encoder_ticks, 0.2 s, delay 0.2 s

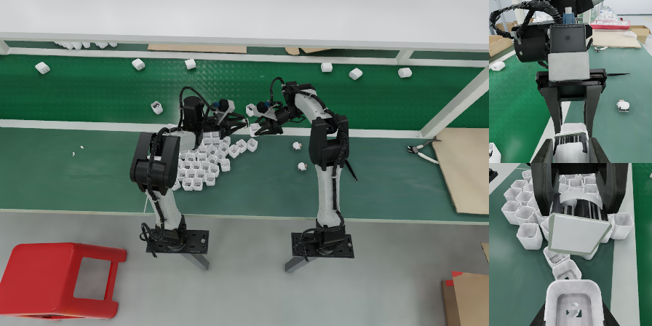R joints 12 134 112 -72 -60 -94, 402 -15 109, -22 84 -50, 97 24 -2, 33. L joints -8 105 53 34 68 18, 392 39 172, 23 -97 -11, -97 -23 -2, 28. Camera -177 23 940, 46 0 -89, 2 -100 1
2190,3575,3325,1228,1367,982,33,1959,3243,2652,2439,2820,2251,28

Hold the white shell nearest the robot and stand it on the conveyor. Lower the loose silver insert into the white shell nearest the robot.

2189,3576,3325,1228,1367,982,23,1914,3257,2675,2426,2758,2230,17
